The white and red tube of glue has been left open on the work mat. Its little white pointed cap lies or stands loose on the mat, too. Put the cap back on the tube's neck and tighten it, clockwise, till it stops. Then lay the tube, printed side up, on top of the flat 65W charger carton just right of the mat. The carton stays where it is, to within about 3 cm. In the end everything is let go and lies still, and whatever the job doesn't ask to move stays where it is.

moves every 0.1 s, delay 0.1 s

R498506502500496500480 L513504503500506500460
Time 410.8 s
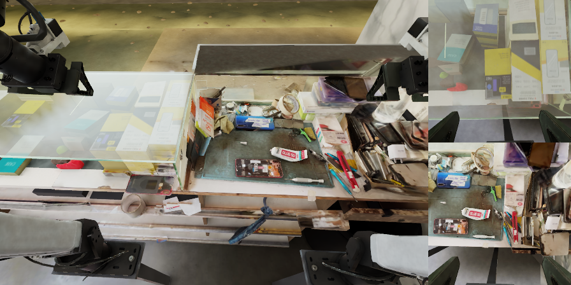C550 R591565333501587549600501496092 L415565343503587549600500494092

R495513503500491500480 L527508505500513500460
R490523506502482501490 L551514510500524500469
R486528508503475501500 L567516514501532500487
R483530507504471502500 L577520516501537499494
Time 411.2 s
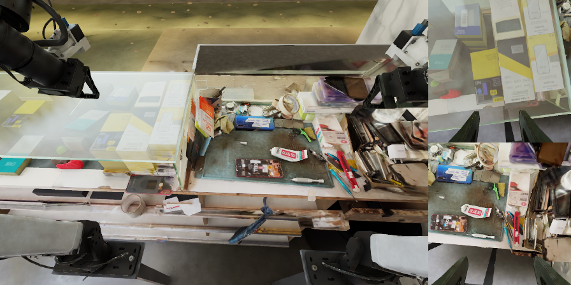C550 R590573335497588547600501505073 L426568345510588547598501478044

R481529507505469502500 L579522516500539498500
R480528507506468502500 L580523514499540498500
R480528508506467502500 L582522513499541498500
R480529509506467503500 L583521513500542497500
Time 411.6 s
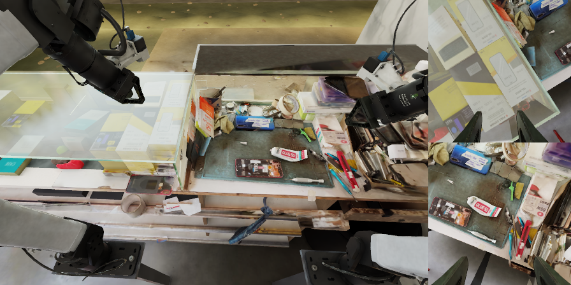C550 R585585337482588544594503533073 L451577350527589537580501440041

R481532510505467503500 L583516514502542496500
R481534510504467503500 L583511516504542495500
R481533510505467503500 L583512515504542494500
R481533510506467504500 L580520515504540494500
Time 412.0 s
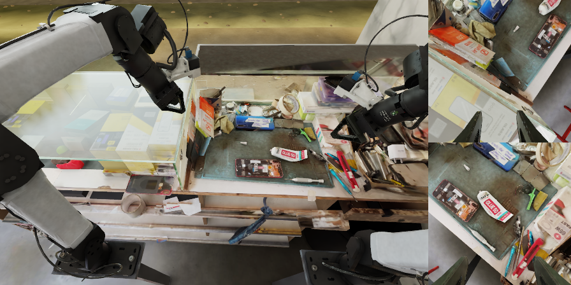C550 R581597339467587537580504560073 L476588355538590519548498412041

R480533510506466504500 L577528514503539493500
R480533510506466504500 L570538512503536493500
R480533510506466504500 L564544511503533493500
R478533510506466504500 L556551508503529493500
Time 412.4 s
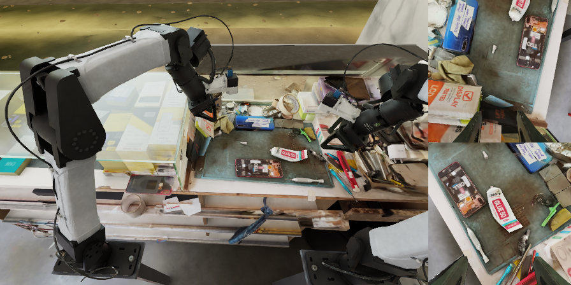C550 R577610342455586525558506582073 L498603360543590501511496401041

R478533510506467504500 L552554508503526493500
R481527511507471504500 L543547505502522493500
R484520512508474504500 L537539505502518494500
R489509513509480503500 L530523505502514493500
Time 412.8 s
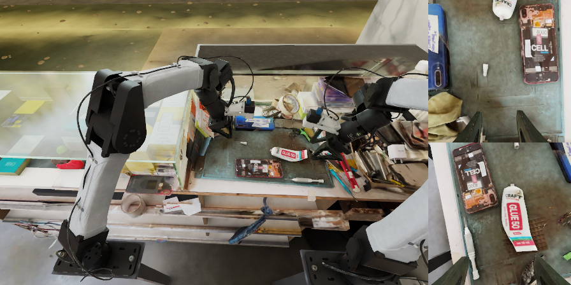C550 R572624342447584508530510595073 L511625361542590490487495401041

R491502515509485503500 L526511505503511493500
R493496515509491502500 L520500504502507493500
R494493514507494503500 L516494503502504493500
R495492513506496503500 L514492502501503493500
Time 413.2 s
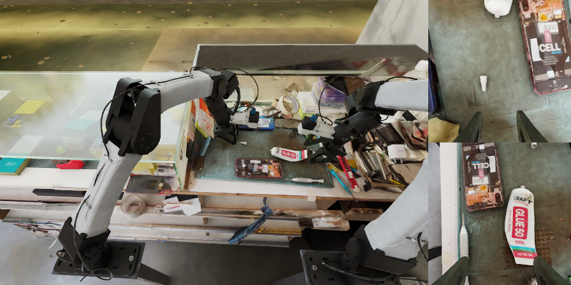C550 R571627343445584504517507598073 L515632362542590487478496403041

R495492512505497503500 L513492502501502494500
R496492512505498502500 L512492501500502494500
R496492512505499502500 L512492501500502494500
R496494509503499502500 L510494501500502495500
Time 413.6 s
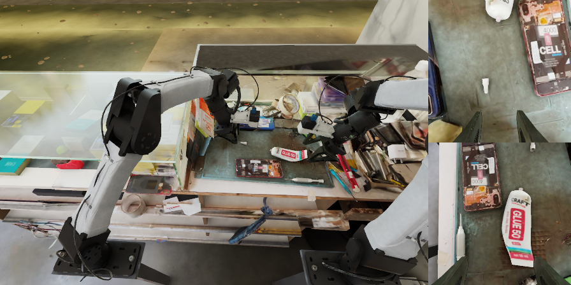C550 R570627344445583505515504599073 L516631363544589487477497403041

R497496505 L506497500
R498498503 L503500500
hold
hold
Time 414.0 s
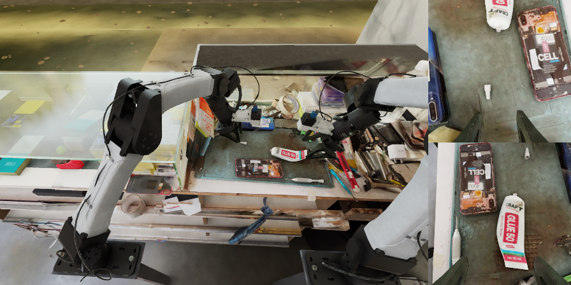C550 R570625346443582506514502599073 L518630363547587486475497403041

hold
hold
R496507504 L504505502501499501500
R491514509 L509510505500498501500
R488519511 L511515505
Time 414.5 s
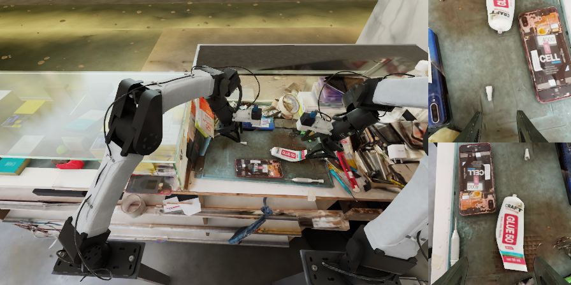C550 R569626347443582506513501599073 L520630363548587486475499403041

R487520510498503500500 L511518505499496502500
R492513505498504501500 L505512504499496502500
R493514500496504501500 L504510504500496502500
R494517498496503501500 L503508505500496502500
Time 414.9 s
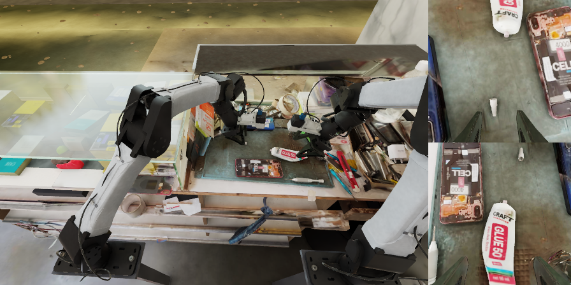C550 R565631352444582508513498599073 L523635364548587486475498403041

R493520496495503501500 L503510505500496502500
R495516493495503501500 L501510504500497502500
R496515490494503501500 L499510503500497502500
R497516489495502501500 L498508503500497502500
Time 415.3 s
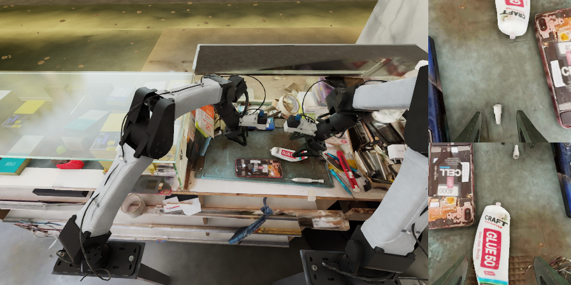C550 R564634354444582510513498599073 L525637365549586487476498403041

R496518488495502501500 L497509501500497503500
R496518487494502501500 L496511500499498503500
R496517488494502500500 L495514499499498504500
R496516488495502500500 L495516498498498504500
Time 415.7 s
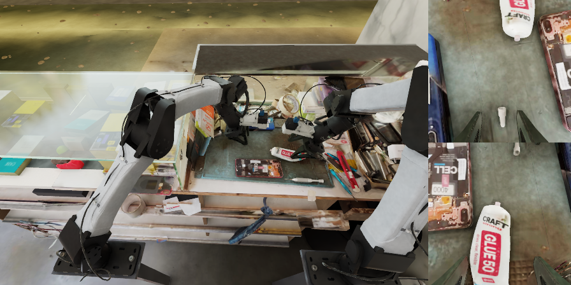C550 R563637354444582510514498599073 L526638366550586488477500403041

R498514488495502500500 L494514498498498504500
R499512487494502500500 L494512498498498504500
R500510488495502500500 L494509498499498503500
R500509488495502500500 L494508498499498503500
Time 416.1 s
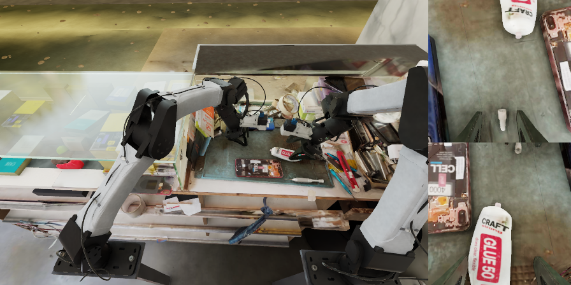C550 R562639354444582509514498599073 L526639366550586488477500403041

R500508488495502500500 L493509497498498504500
R500508488495502500500 L493509496498498504500
R500506491496502500500 L493507497498498504500
R501504495 L494506497499498503500
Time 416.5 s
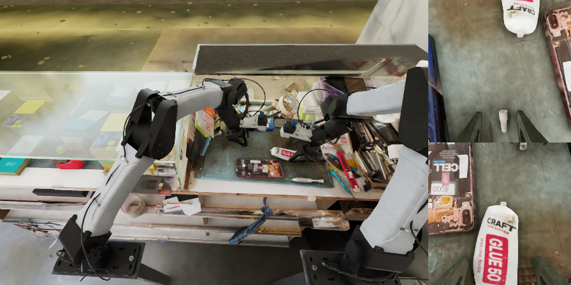C550 R562640352443582507515501599073 L526640366549586488477499403041

R501502498 L497502499
L498499500
L498499500
hold
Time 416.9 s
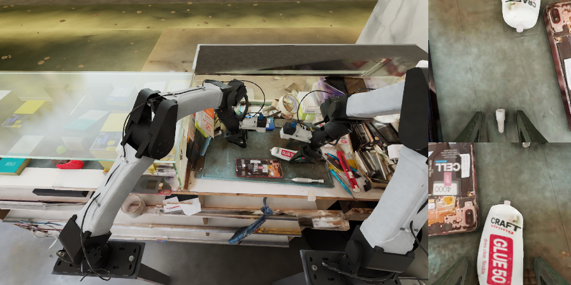C550 R562641351443582507516503599073 L525641366548587488478498402041

R501500500500500500466 L498500500500500501466
R501500500500500500466 L498500500500500501466
R501500500500500500484 L499499500500500501486
R501500500500500500491
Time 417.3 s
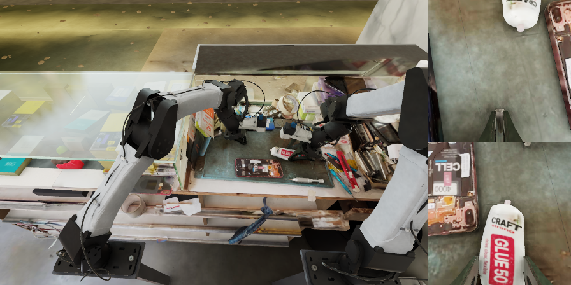C550 R562641351443582507516503599049 L525641366548587488479499402010

R501500500500500500491
R501500500500500500491
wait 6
R499493500 L499489500502501500500
R499486500 L499478500504501500500
R490475502506500505490 L496463498516506502500
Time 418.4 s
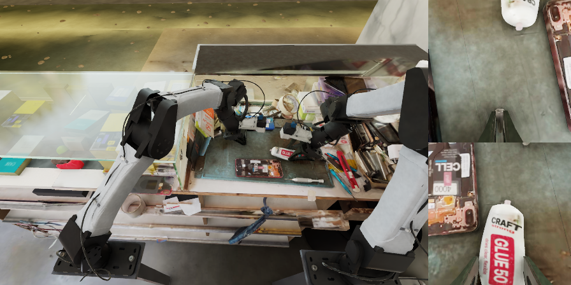C550 R562641351443582506516504599049 L524641365546588488479497402010

R482465507512501510490 L494448497529510503500
R472458506516502515490 L494436497539515502500
R464456505517502519490 L494430498543517502500
R460458501516501521490 L490436499543517504500
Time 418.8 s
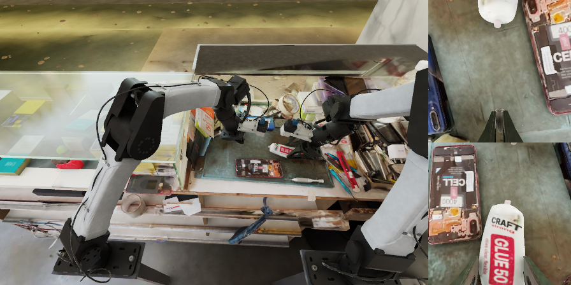C550 R558635352438577515517495598049 L521632362541591505470519407010

R459460498514501522490 L486445499542516506500
R460460496513501523490 L485451499542515508500
R460460495512501523490 L485451498542515508500
R461461494510501524490 L486449498542515508500
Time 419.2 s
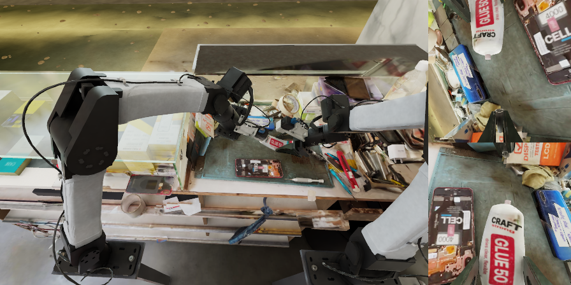C550 R547627354426560530520477595049 L518617359540584536454552428010

R461463492508501524490 L486448497542514508500
R466468490505500521490 L487450497542514509500
R472473488501500518490 L488454495542513510500
R480478491499500514493 L493466496537510510500
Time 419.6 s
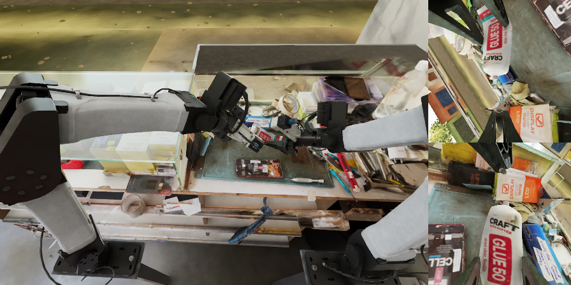C550 R537619354417538540527465590043 L515605356544565562442573464010

R485482493498500511500 L498477496532508510500
R490485494498500507500 L502489498523504509500
R500500500500500500500 L500500500500500500500
R500500500500500500500 L500500500500500500500
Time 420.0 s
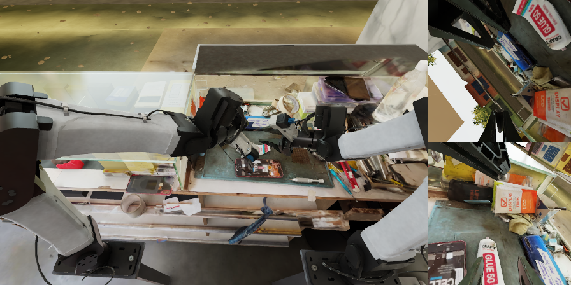C550 R533616353414531541531468589039 L515601354545550574434574490010

L504495501501500497500
R499497501 L506489504503501496500
R500497501 L503493503502501497500
R500497501 L503493503502501497500
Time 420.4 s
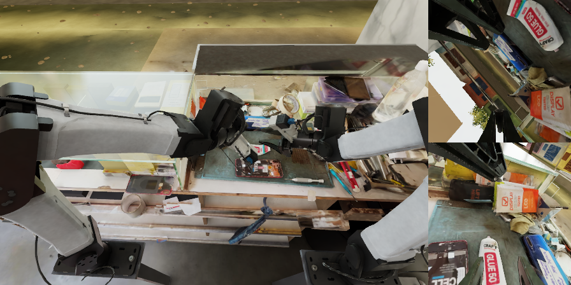C550 R533617353414531540531468590039 L515602354544551574433574488010

R502501503498498497523 L503493503502501497500
R505505504494496493523 L503494503
R509505511491492488511 L503496501
R514502519493488484500 L502497500
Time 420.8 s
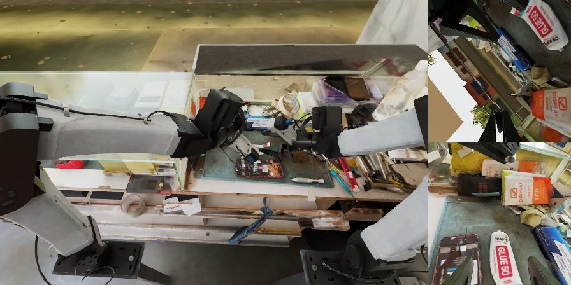C550 R533622350415541532527482594061 L515601354545550574435575489010

R517503524496485482500 L501498500
R518506526498483480500
R517507524501484482500
R516508523502486484500
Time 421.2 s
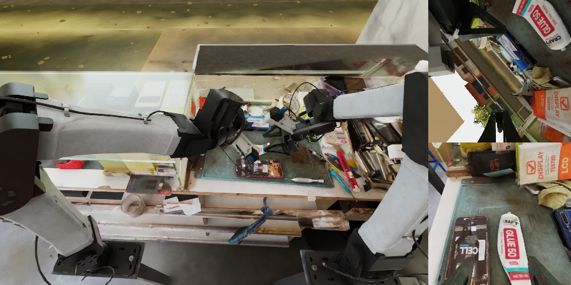C550 R537625353420560508512502599061 L516601354545549575435575490010

R514505518503490488500
R512504515503492490500
R509500511504495494500
R506498510505497497500
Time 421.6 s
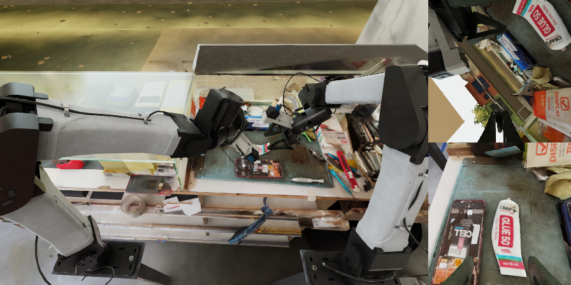C550 R541628356428569498501505600061 L516601354545549575435575490010

R504496508504499498500
R503495508503500499500
R503495507
R503495507
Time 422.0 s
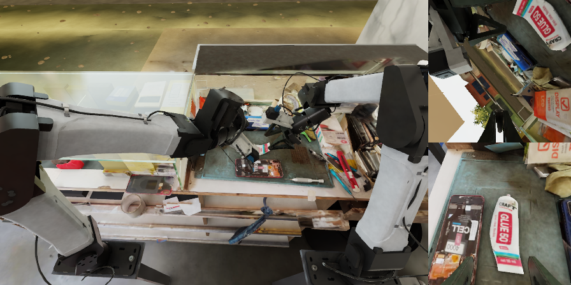C550 R541629357429571498500503600061 L516601354546549574435575490010

R502496506
R502497504
hold
hold
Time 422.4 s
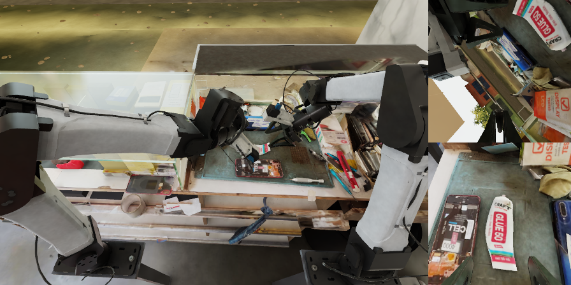C550 R542627358429571499500501600061 L516601354546549574435575490010

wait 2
R492505500
R485510500
R479515499
R474519494496501500500
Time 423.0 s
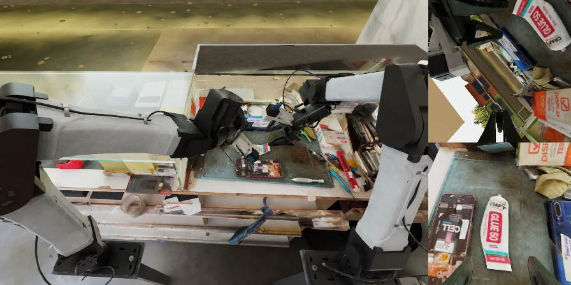C550 R541628361429571502500497600061 L516601354546549574435575490010

R480517488494501500500
R484520486493501500500
R487521488494502500500
R487522488494501500500
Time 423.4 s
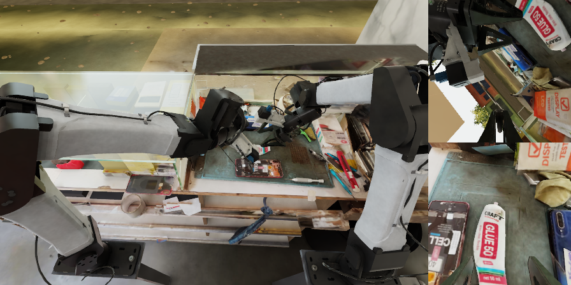C550 R536631362429570503500496600061 L516601354546549574435575490010

R489518486493501499500
R491516487494500499500
R492516488495500499500
R492517488495500500500
